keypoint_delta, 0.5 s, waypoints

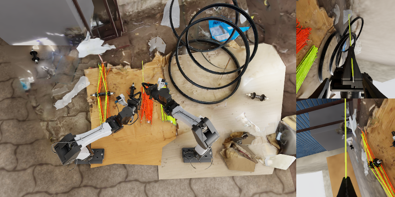R -11 951 408, -72 18 67, 0 97 -26, 2. L -34 942 324, 46 26 85, 2 -96 28, 57. Camera 1170, 2 95 31, 100 -2 0

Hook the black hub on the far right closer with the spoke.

R498506503502510500502501501 L500497501500492501501501499
